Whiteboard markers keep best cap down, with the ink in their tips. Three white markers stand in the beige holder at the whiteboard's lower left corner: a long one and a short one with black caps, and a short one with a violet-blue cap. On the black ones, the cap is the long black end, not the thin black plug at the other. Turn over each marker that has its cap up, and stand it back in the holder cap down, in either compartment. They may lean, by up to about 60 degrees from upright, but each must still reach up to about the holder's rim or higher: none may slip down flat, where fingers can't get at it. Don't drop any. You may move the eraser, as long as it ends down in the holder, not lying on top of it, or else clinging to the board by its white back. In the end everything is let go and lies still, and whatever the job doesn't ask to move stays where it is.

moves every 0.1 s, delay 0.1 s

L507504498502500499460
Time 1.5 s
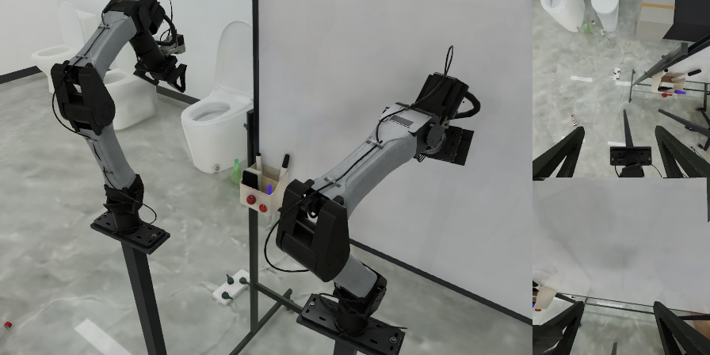C533 R590608451544551574587497450092 L434612534524588540586500449092

L514509495504501498460
L523514489506501497482
L528515485508501497500
L528516484509500496500
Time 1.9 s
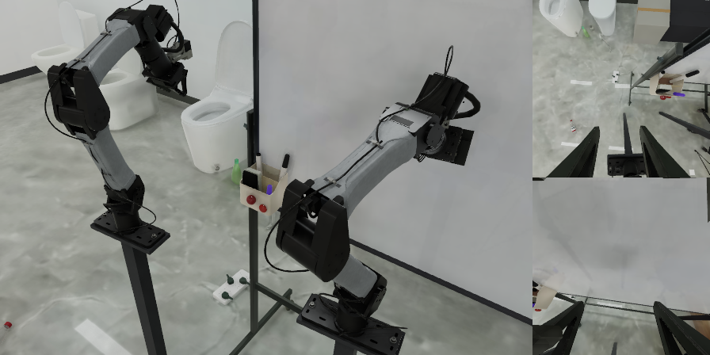C533 R590608451544551574587497450092 L441617533527586543584500446053

L527518486509498496500
L527519486509497497500
L526519487509497497500
L525520488509496497500
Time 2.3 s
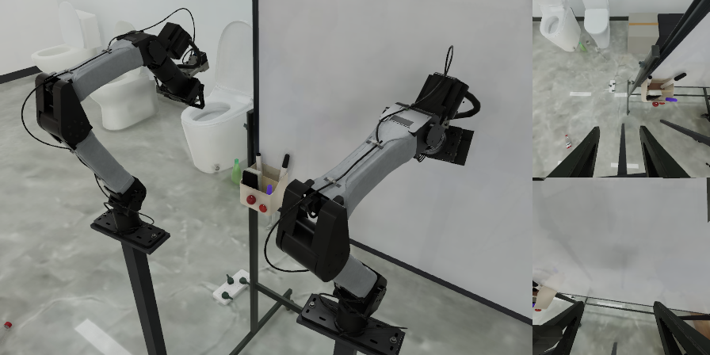C533 R590608451544551574587497450092 L453624528534579551581502442053

L525520489509496496500
L524519490510496496500
L524518491510496496500
L524518491511496497500
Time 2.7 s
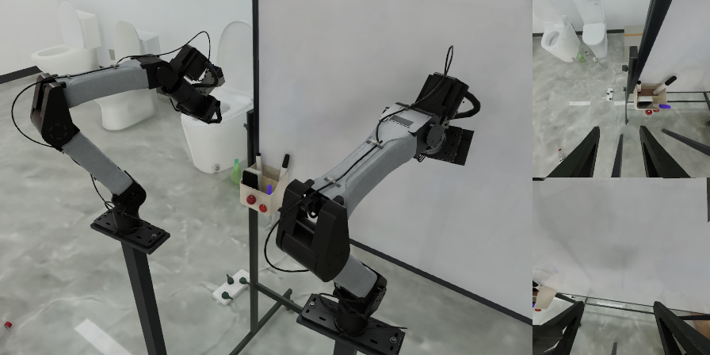C533 R590608451544551574587497450092 L465631523539572557580504440053

L524518491511496497500
L524519492510496497500
L525522492510497498500
L525522492510497498500
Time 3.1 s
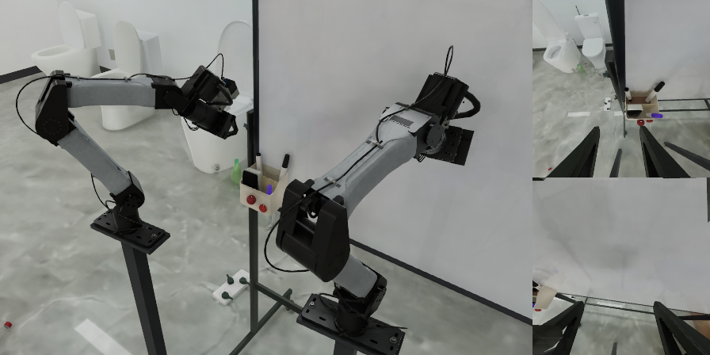C533 R590608451544551574587497450092 L477637519545563564579506439053

L525523492511497498500
L525522492511497498500
L524523492511498499500
L524523491511498499500
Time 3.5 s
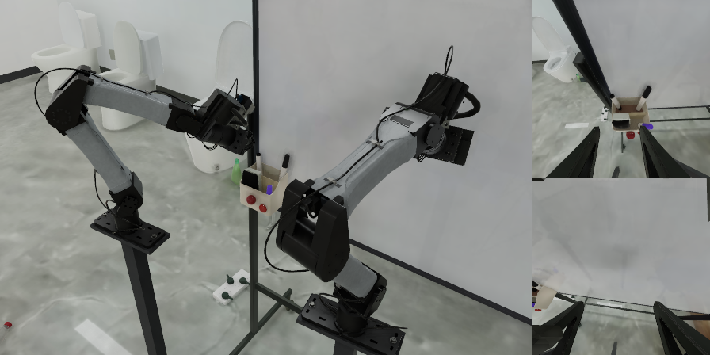C533 R590608451544551574587497450092 L489645515549553569578508438053

L525523491511498500500
L523522491511498500500
L512516495508498502500
L509514498508498503500
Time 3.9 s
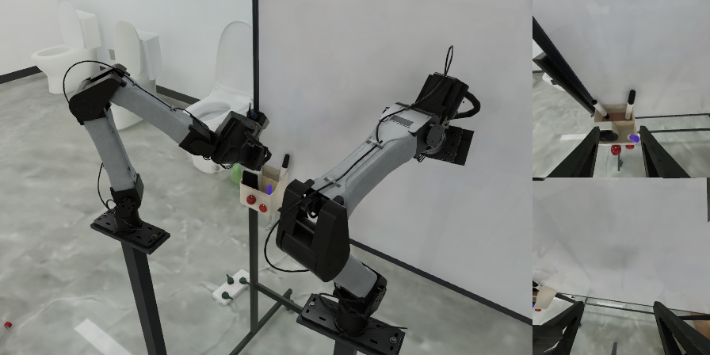C533 R590608451544551574587497450092 L500652511552543573578510438053

L511510500508499501500
L512513499507500502500
L509514499506500504500
L507510499506500504500
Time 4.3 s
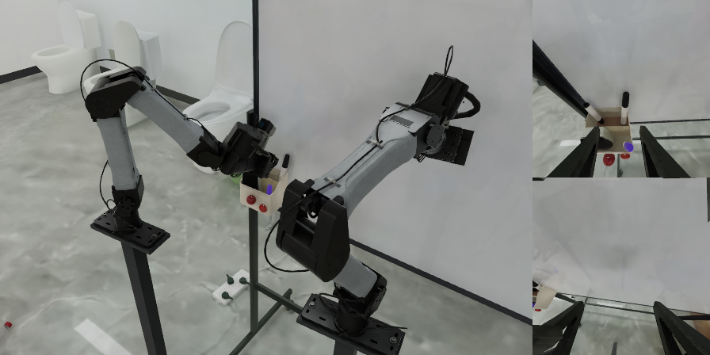C533 R590608451544551574587497450092 L505655511553538576579511439053

L506508498505500503500
L504504499504500503500
L504503501504500503500
L505502503503500502500
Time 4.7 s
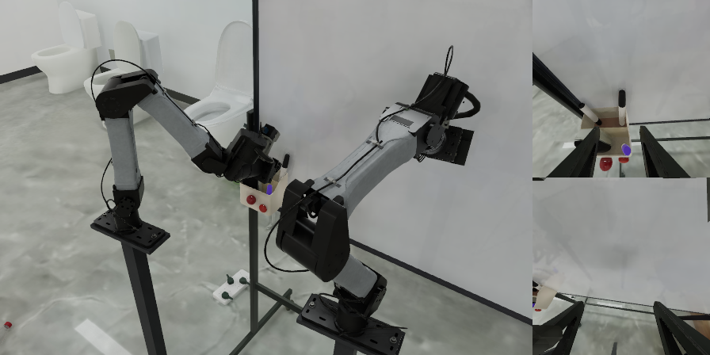C533 R590608451544551574587497450092 L507658510553537577578514439053

L506502504503500501500
L507501505503500501500
L506499504
L504498504
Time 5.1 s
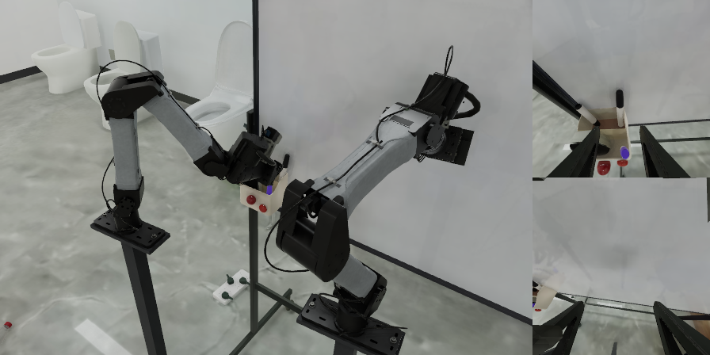C533 R590608451544551574587497450092 L508660511553536577578515439053

L504495503
L504495503
L504495503
L504495504
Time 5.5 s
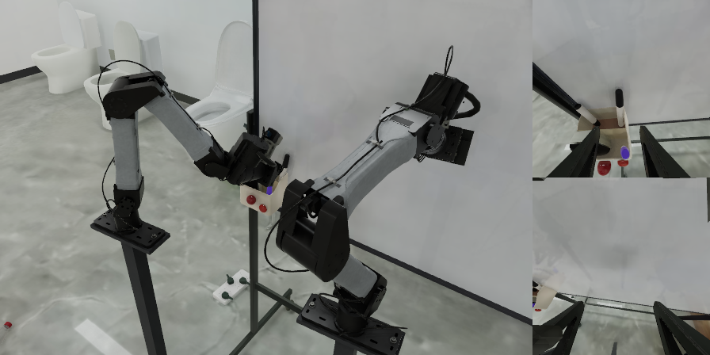C533 R590608451544551574587497450092 L508660511553536577577516439053

L503494503
L502495503
L501497502
L500498502
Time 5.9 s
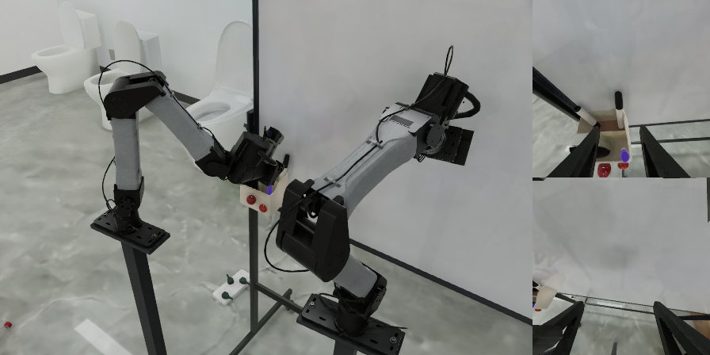C533 R590608451544551574587497450092 L509659511553535577577517439053

hold
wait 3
L507505512499499499500
L512509521498499498500
L511511518
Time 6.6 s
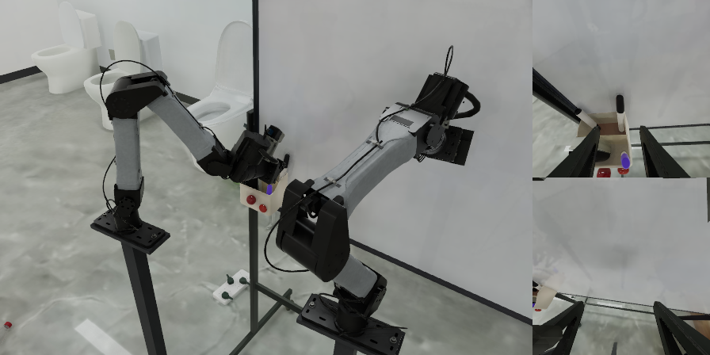C533 R590608451544551574587497450092 L510659514552534578579515441053

L512513513497503501500
L514510510497504500500
L513509509498504500500
L512509507498504500500
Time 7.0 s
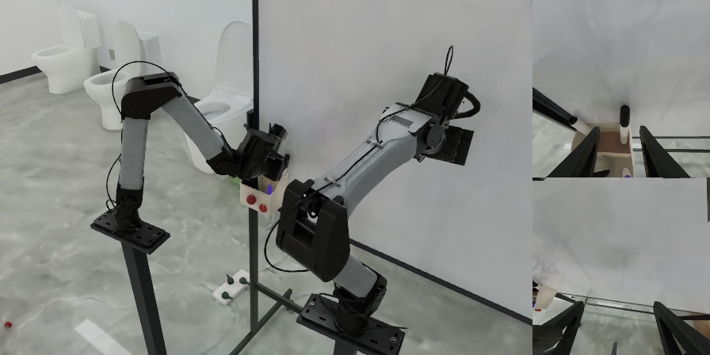C533 R590608451544551574587497450092 L513662521550535579581514443053

L511508505498504500500
L511507504498504500500
L508506501498504501500
L508505501499504501500
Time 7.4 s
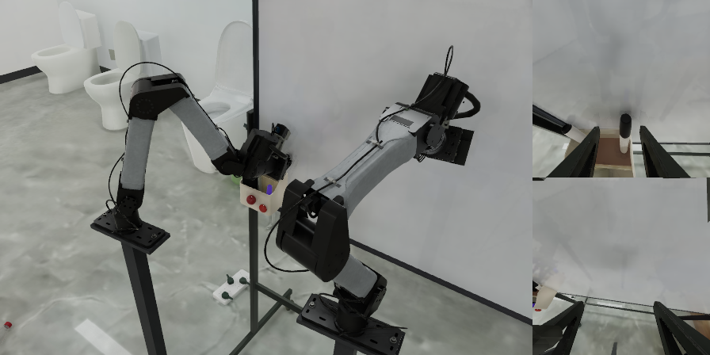C533 R590608451544551574587497450092 L515664524550535579581514443053

L508505501499504501500
L508507502499503501500
L508507502498503500500
L507506502498503500500
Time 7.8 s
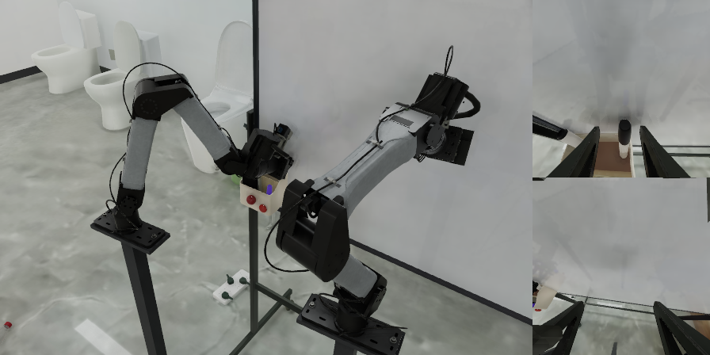C533 R590608451544551574587497450092 L516665526551535579580514442053

L506504500499503500500
L505503498499503500500
L505503498499503500500
L505503498498503500500
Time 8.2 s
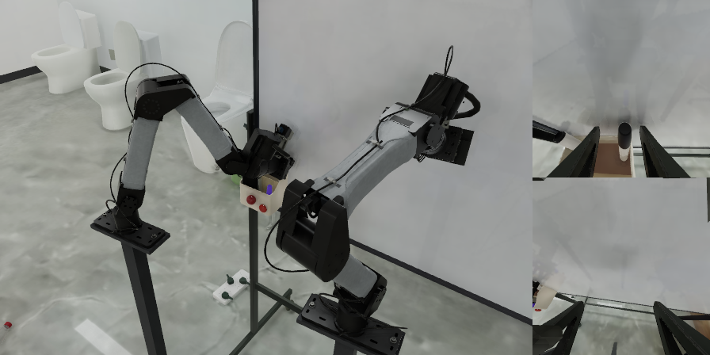C533 R590608451544551574587497450092 L517665527550535579580515442053

L505503498498503500500
L505503498498503499500
L504502498
L503502498
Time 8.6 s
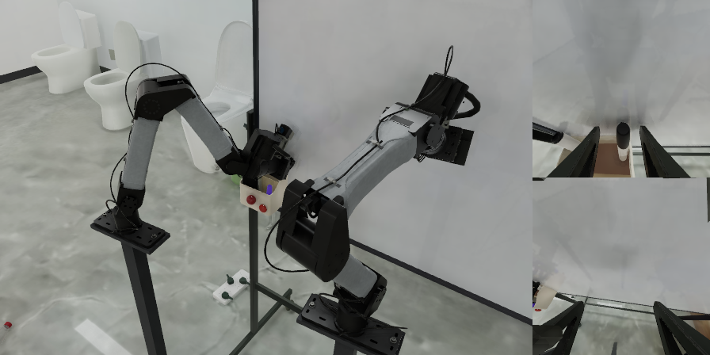C533 R590608451544551574587497450092 L517665526551535578580514441053

L502501499
hold
hold
hold
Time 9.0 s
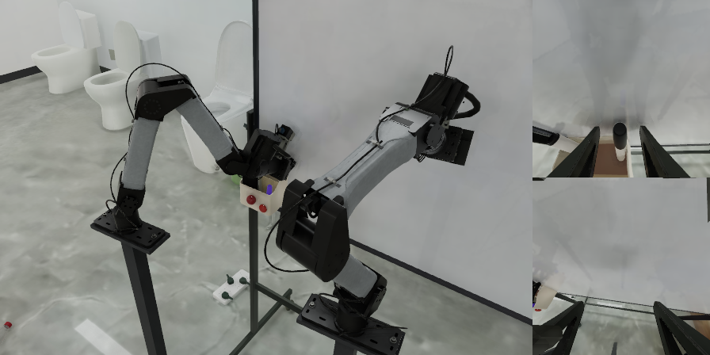C533 R590608451544551574587497450092 L518666526553536577579514440053

L500500500500500500460
L500500500500500500460
L500500500500500500470
L500499500500500499484
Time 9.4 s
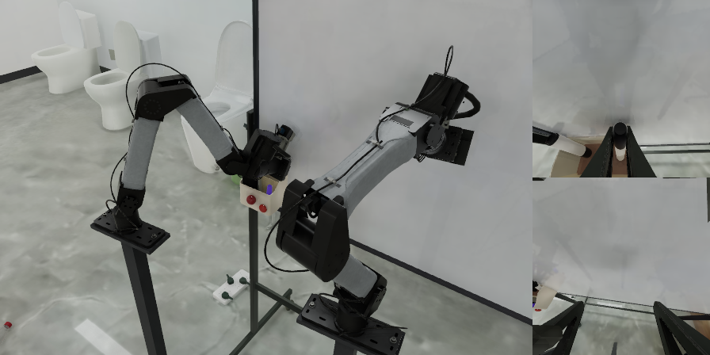C533 R590608451544551574587497450092 L518666526553536577578514440016

L500499500500500499485
L500499500500500500485
L500499500500500500485
L499492499
L499485499
L497470497
L496456495
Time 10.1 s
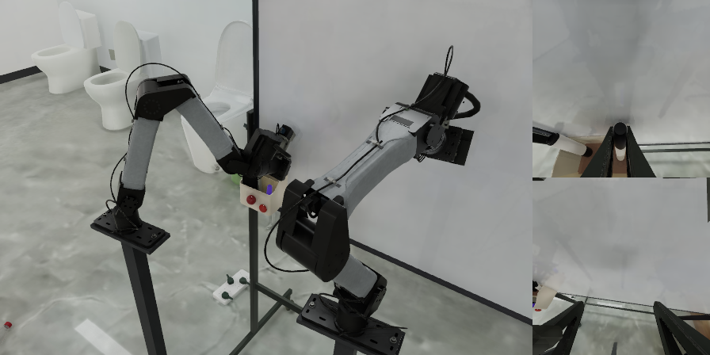C533 R590608451544551574587497450092 L518666526552538576578515439016

L497453495501499495490
L498449494500499493490
L495454492498498494490
L492462492491497492490
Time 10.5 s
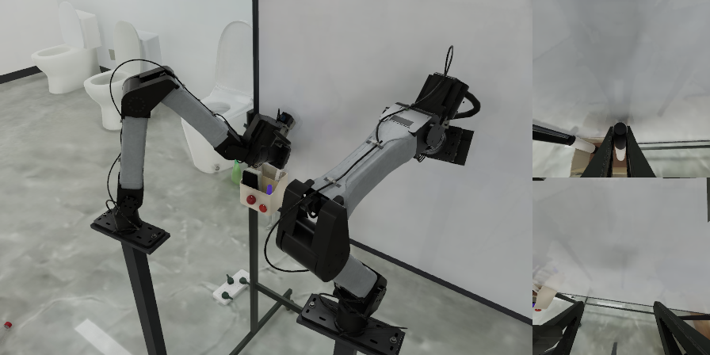C533 R590608451544551574587497450092 L517656525551540576578515439016

L491468493486495487490
L492476493482494484490
L491483493479493484490
L491485494477493483490
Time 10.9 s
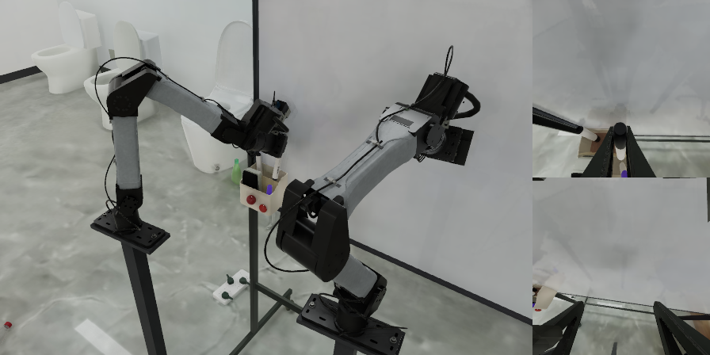C533 R590608451544551574587497450092 L514650524550548572581503442016

L491483494477492482490
L492483493476493482490
L492483493476493482490
L492483493476493483490
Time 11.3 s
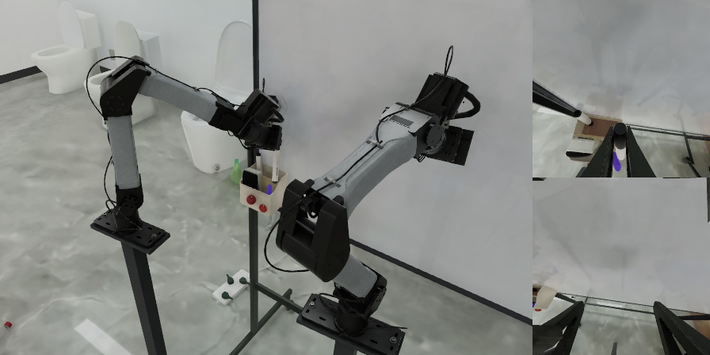C533 R590608451544551574587497450092 L510650523550559563585480451016

L492483492476493483490
L493483491477493483490
L493484491477493484490
R492502504502498501460 L492485490476494485490
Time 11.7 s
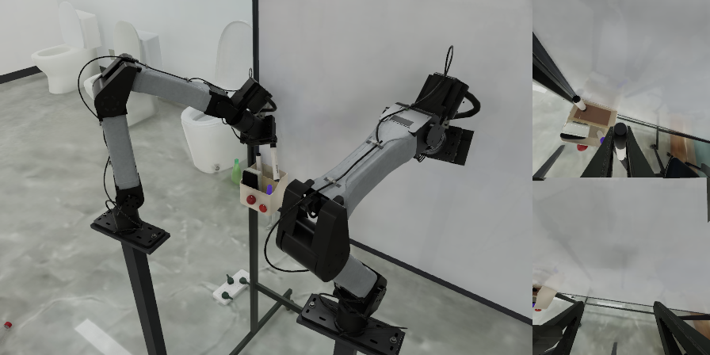C533 R590608451544551574587497450092 L507648523552567552585459467016

R484503508504496502460 L492485490476494485490
R473508513508493504481 L493485490478495486490
R465506515511492505500 L495485490481495487490
R462505515512492506500 L495486490483496488490
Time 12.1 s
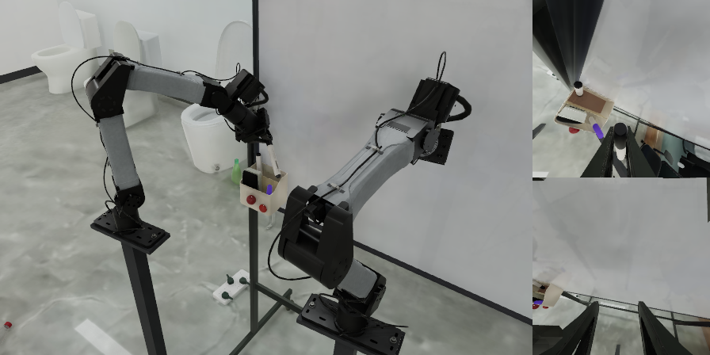C533 R585611454538549579590501456052 L504647522556572540582444485016

R462506516512492507500 L494486490484496489490
R463508516511492508500 L493486491484496490490
R464510515511493508500 L493487490484497490490
R464509515511493508500 L494486491484497490490
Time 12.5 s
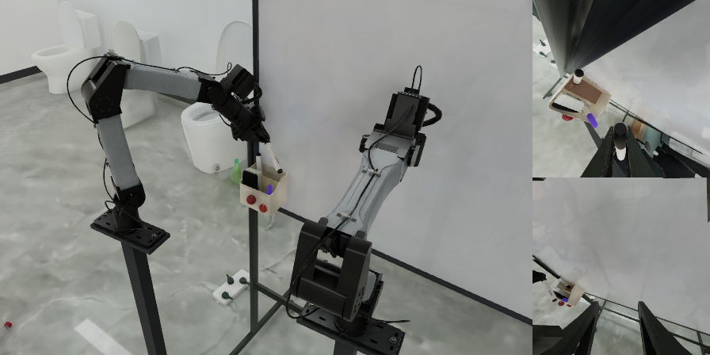C533 R570612461524539589595511470052 L502646521561573531577436500016

R465510515511494508500 L493486490484497490490
R466509515510494508500 L493487490484497491490
R467510514510494508500 L493487489484497490490
R467510514510494508500 L493487489484497490490
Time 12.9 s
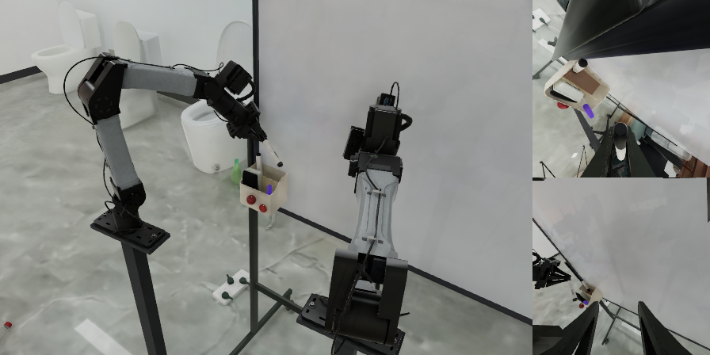C533 R556614466509526596597520485052 L500644521565573522571432515016

R468511514509494508500 L493488489484497491490
R467511515509494508500 L492491488483497492490
R467511516509494508500 L492493487483497492490
R467516516507494507500 L491493487483497492490
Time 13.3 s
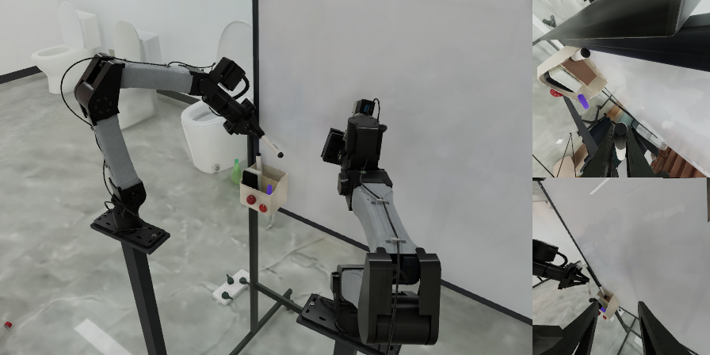C533 R543615472496511599596528501052 L499642521570570514564429530016

R468518517506494507500 L490494487483498492490
R467517517507493506500 L489497486482498493490
R467517517506493506500 L489500485481498493490
R465518516506492506500 L489501483481498493490
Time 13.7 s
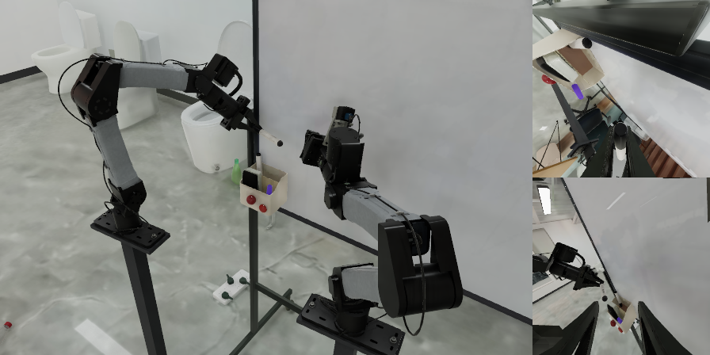C533 R530617478485498599593533515052 L497639521576565507556430544016

R465518516506492505500 L489501483481498493490
R465519515506492505500 L491499484482498493490
R478515510502495503500 L493499486486499495490
R481515510501496502500 L493499486487499495490
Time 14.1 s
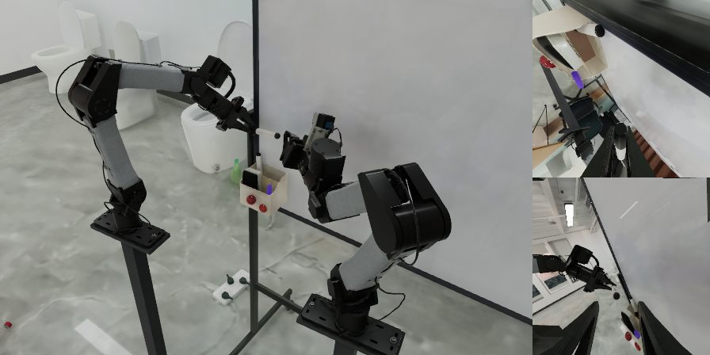C533 R518622484475487596589536528052 L495639520580560500549435557016

R482506510504496503500 L493499487488499496490
R480508511503495502500 L492500487488499496490
R483506510502496502500 L493500487490500496490
R484498509504496502500 L493501487491500497490
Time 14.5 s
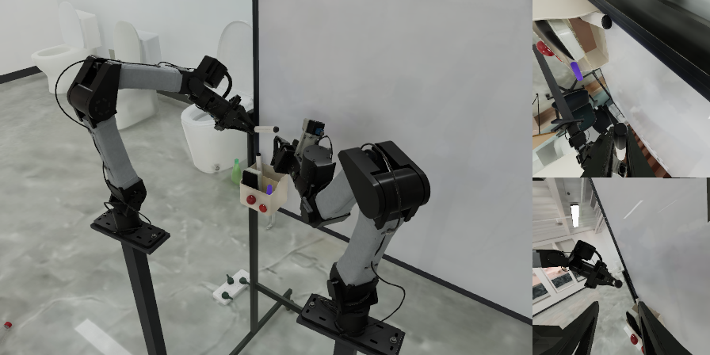C533 R512626487471484594587537533052 L494638520582556496545439565016

R486494508504496503500 L494501487492500497490
R489491506504497502500 L495501488494500498490
R490490506503497502500 L495501488494500498490
R490489508504497502500 L494501489494500498490
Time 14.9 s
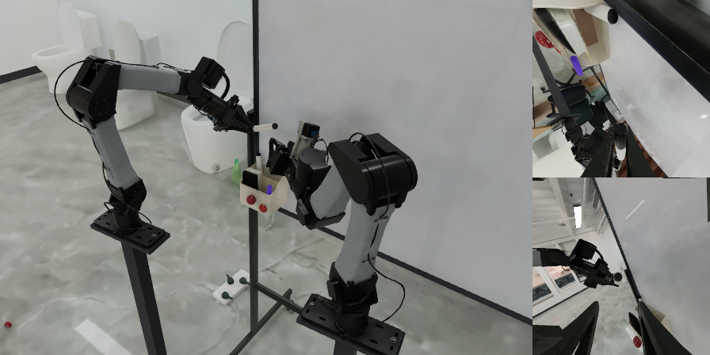C533 R510628489470482594586538535052 L493637519584554494542442569016

R490489509504497502500 L494502489494500498490
R489490509503497502500 L494502489494500498490
R490490507503497502500 L495502489494501499490
R492489505503498502500 L495502489496501499490
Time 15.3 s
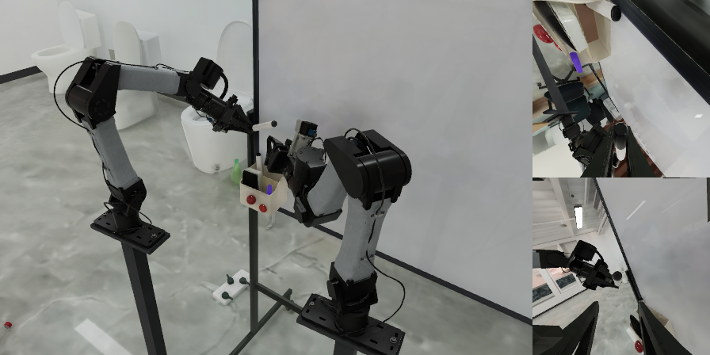C533 R508628491469481593585538536052 L493637519585552493540443572016

R493490503503498501500 L495502489497501500490
R494490502503498501500 L495503489
R494491502503498501500 L496503490
R494491502503498501500 L497502491
